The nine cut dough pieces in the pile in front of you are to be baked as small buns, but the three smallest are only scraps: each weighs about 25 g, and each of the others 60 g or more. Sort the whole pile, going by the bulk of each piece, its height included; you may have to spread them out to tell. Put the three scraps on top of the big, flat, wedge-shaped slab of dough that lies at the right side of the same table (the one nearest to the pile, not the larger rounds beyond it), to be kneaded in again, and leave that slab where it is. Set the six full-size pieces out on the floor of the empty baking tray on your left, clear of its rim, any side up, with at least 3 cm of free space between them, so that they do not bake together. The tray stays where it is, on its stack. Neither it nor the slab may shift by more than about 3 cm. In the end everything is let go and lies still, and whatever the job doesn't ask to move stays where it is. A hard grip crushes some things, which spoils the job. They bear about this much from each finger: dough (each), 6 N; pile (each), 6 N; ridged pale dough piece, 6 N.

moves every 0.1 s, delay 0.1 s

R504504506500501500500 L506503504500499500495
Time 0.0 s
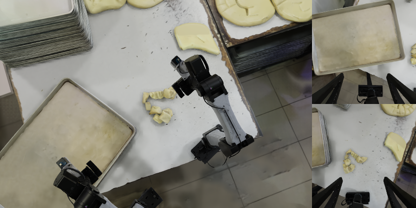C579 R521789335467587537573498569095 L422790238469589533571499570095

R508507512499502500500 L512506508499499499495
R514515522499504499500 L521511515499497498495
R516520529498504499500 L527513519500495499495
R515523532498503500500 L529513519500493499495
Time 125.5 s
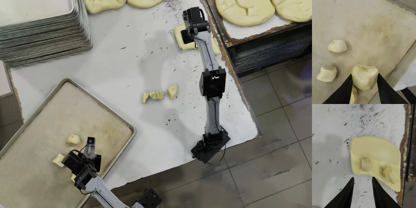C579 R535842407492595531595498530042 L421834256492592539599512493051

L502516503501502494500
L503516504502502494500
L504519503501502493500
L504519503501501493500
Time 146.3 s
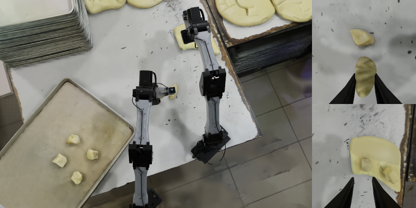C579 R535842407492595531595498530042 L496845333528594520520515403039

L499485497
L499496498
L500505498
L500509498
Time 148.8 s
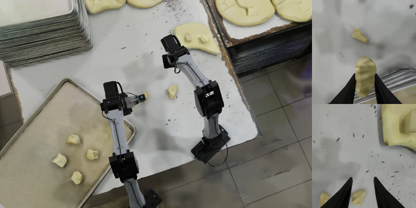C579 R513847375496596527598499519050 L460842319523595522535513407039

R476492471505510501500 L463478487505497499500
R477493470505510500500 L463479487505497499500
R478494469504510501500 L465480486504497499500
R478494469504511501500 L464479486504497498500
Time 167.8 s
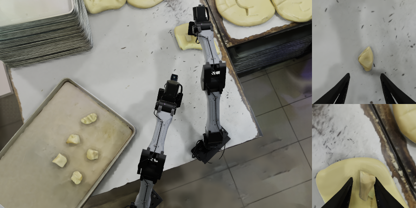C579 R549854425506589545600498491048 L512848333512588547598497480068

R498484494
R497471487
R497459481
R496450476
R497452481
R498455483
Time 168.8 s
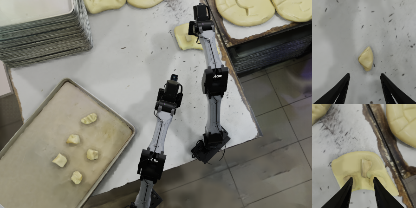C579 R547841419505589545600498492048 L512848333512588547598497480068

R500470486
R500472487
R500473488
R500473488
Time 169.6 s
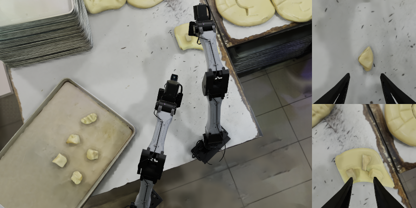C579 R547836416505590544600498493048 L512848333512588547598497480068

R500479493
R501480493
R501480493
R501482494
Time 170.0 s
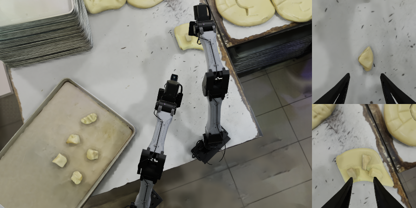C579 R547835415505589545600498492048 L512848333512588547598497480068

R500488496
R500498498
R500506498
R501507499
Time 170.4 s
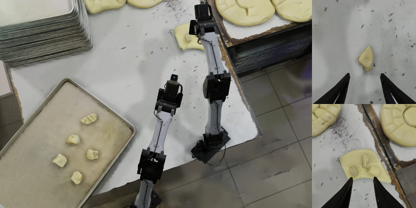C579 R547829414505588547600499491048 L512848333512588546598497480068

R501506500
R500504501
R500504502
R500504502
R500503502
R500504501
R500503501
R500503502 L502505505
R500503502 L504512509
R500503501 L505520514
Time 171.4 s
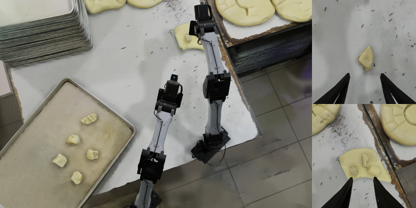C579 R547830413505589546600499491048 L512848333512588546598497480068

L506526517
L507531519
L506532516
L506527514
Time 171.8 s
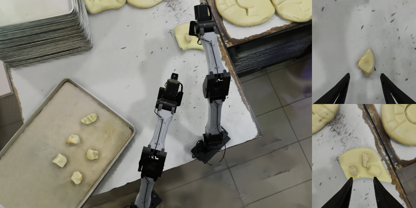C579 R547831413505589546600499491048 L513852336512588546598497480068

L505520513
L505517513
L505518513
L505520512
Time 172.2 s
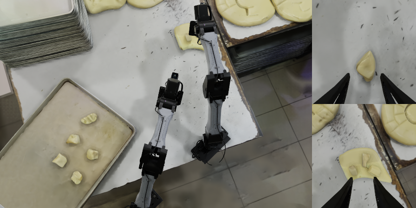C579 R547831413505589546600499491048 L513855338512588546598497480068

L505521510
L504521509
L504520510
L504517509
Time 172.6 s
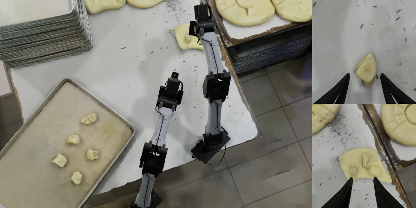C579 R547831414505589546600499491048 L513857339512588546598497480068

L504516509
L504515507
L504515507
L504516506
L504516506
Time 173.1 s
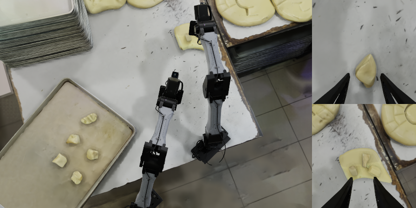C579 R547831414505589546600499491048 L514857340512588547598497480068

L503514504
L502508503
L501501502
L501496503
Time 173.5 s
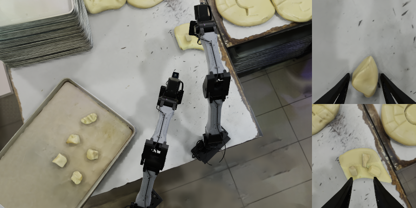C579 R547831414505589546600499491048 L514862341512588545598497479068

L500497501
L500498500
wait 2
L499499500500500500495
L499499500500500500495
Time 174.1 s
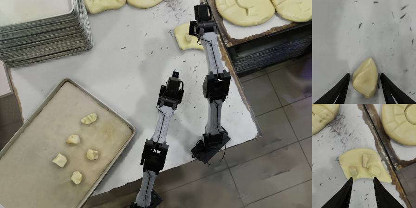C579 R547831414505589546600499491048 L514861341512588546598497479067

L499499500500500500495
L499499500500500500495
L499499500500500500495
L500499500500500500495
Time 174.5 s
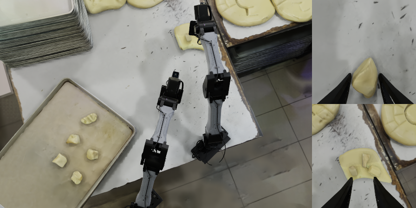C579 R547831414505589546600499491048 L514861341512588546598497479060

L500499500500500500495
hold
hold
hold
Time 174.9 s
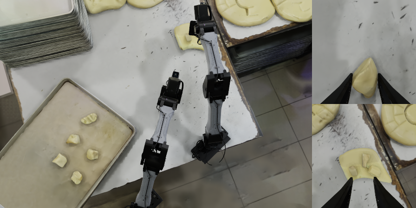C579 R547831414505589546600499491048 L514861341512588546598497479055

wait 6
L499500499499500500505
L499500499500500500505
L499500499500500500496
L500501499500500500493
hold
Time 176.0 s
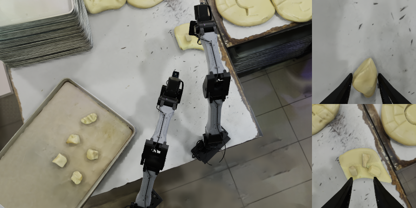C579 R547831414505589546600499491048 L515861341512588547598497479055

hold
hold
hold
hold
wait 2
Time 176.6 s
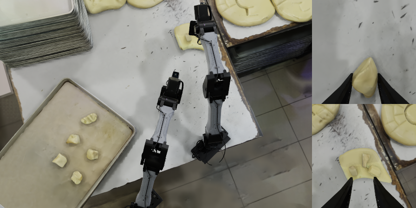C579 R547831414505589546600499491048 L514862341512588546598497479053

L500498501
L500498501
L500498500
hold
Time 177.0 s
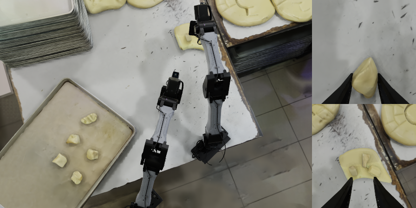C579 R547831414505589546600499491048 L514862341512588546598497479053

hold
L500498500
L500498500
L500497500500500500505
L500498500500500500505
L500498500500500500496
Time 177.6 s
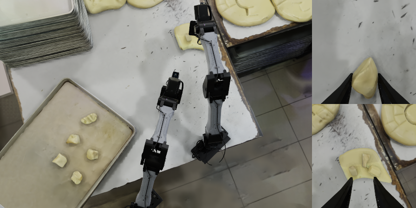C579 R547831414505589546600499491048 L514862341512588546598497479055

L500498500500500500493
L500498500
L500498500
L500498500
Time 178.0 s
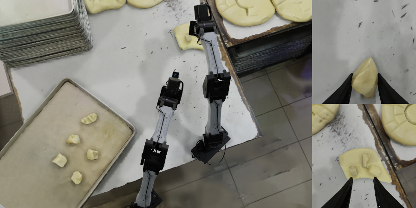C579 R547831414505589546600499491048 L514862341512588546598497479052

L500498500
L500498500
L500498500
L500498500
L500498500
L500498500
L500498500
L500498500
L500498500
L500498501
L500498501500500500505
L500498501500500500505
L500498502501500500496
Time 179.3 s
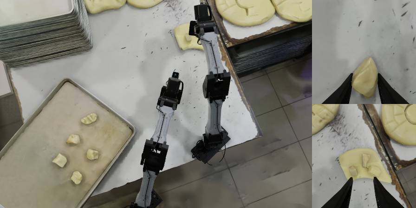C579 R547831414505589546600499491048 L514862340512588545598497479054

L500499502501500500494
hold
hold
hold
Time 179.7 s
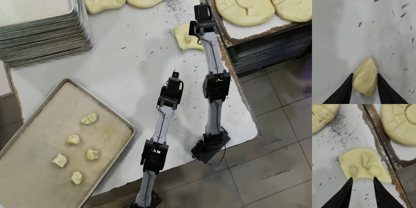C579 R547831414505589546600499491048 L514861341512588545598497480051

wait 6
L501494501
L500487501
L500470501
L500454500
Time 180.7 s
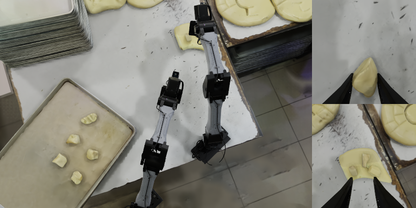C579 R547831414505589546600499491048 L514860341512588546598497479051

L500450499
L499454495
L497471491497500501500
L497487489495500501500
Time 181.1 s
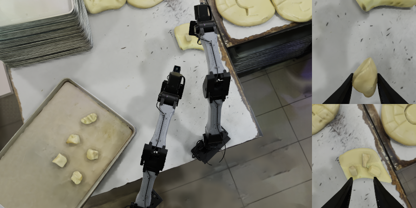C579 R547831414505589546600499491048 L515844344513586550598497479051

L497499489494500501500
L498502492495500501500
L499502494497500501500
L499505495
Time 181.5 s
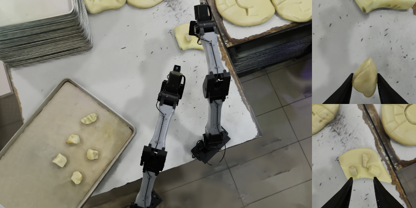C579 R547831414505589546600499491048 L515841342513587548598497479051

L499505496
L499506496
L499505496
L499504497
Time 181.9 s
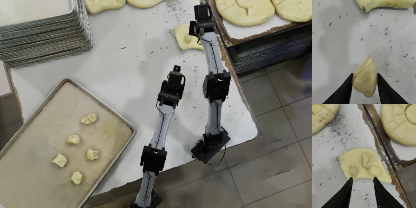C579 R547831414505589546600499491048 L515841342513587547598497479051

L499504498
L500503499
L500503499
L500503499
L500503500
L500503500
L500503500
L500503500
L500502500
L500503500
L500503500
L494502495
L487501490
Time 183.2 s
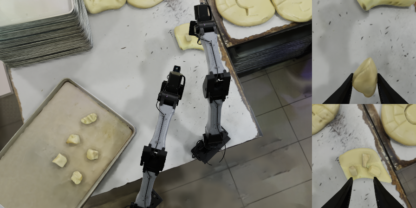C579 R547831414505589546600499491048 L514842341512588546598497480051

L476497483
L469482483504501498500
L464468488508501497500
L463464491511501497500
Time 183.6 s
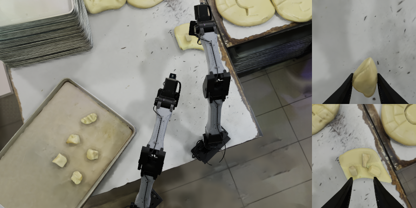C579 R547831414505589546600499491048 L508849332509592538598498481051

L466469489510502497500
L470478485508503497500
L470482484506503497500
L468483484506503498500
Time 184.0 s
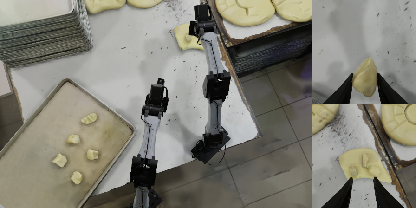C579 R547831414505589546600499491048 L495844325510590542598498482051

L468482484506503498500
L468481483506503498500
L468481482506504498500
L469483482506504498500
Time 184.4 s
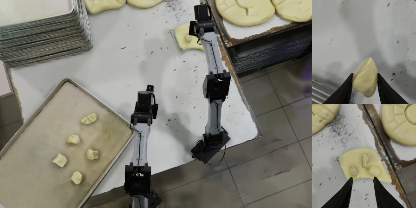C579 R547831414505589546600499491048 L483843317509590542598498483051

L468484481506504498500
L468485480505504498500
L469485481505504498500
L470486480505505498500
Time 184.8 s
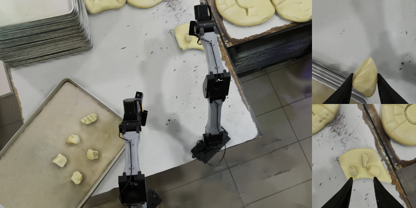C579 R547831414505589546600499491048 L471841309510590543599497483051

L470487478505505498500
L471488477504505498500
L470488477504505498500
L471488477504505498500
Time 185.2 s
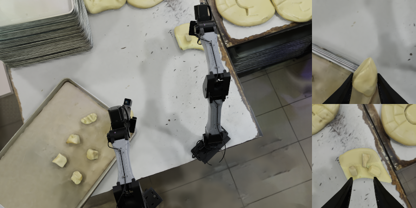C579 R547831414505589546600499491048 L459840301510589544599497484051

L472490475503505498500
L473491474502505498500
L473492473502506498500
L474493473502506498500
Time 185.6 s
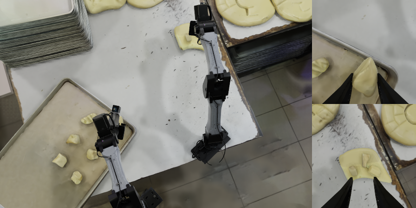C579 R547831414505589546600499491048 L447838293509589545599498484051

L479506476502506497500
L485518480502506497500
L493521487503506497500
L498517496504505498500
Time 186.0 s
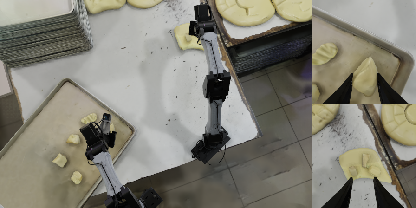C579 R547831414505589546600499491048 L438842284510590543599497484051

L500513504505505498500
L502510507505504498500
L502510506504503498500
L502508504503502497517
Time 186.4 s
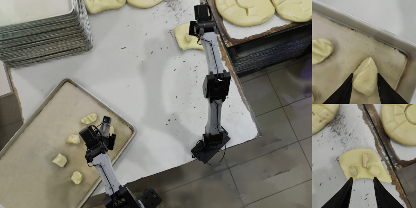C579 R547831414505589546600499491048 L438846283510589545598498481051

L502505504502502497517
L503504503502502497510
L503504502501502496500
L504505501501502496500
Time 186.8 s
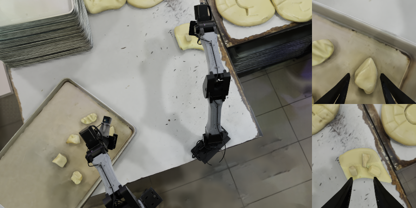C579 R547831414505589546600499491048 L437846284510588546598499481067

L504505501501502496500
L502497496501502497500
L500489492
L497471481
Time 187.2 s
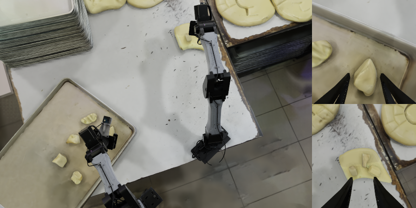C579 R547831414505589546600499491048 L437847284513587547598497480067

L496452473
L494436470
L495430470
L502450476
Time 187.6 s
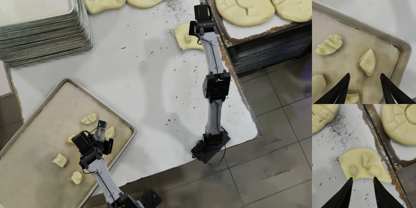C579 R547831414505589546600499491048 L434835278512587548598497481067

L508472480498502497500
L511489487496502496500
L508493491497501497500
L504491495
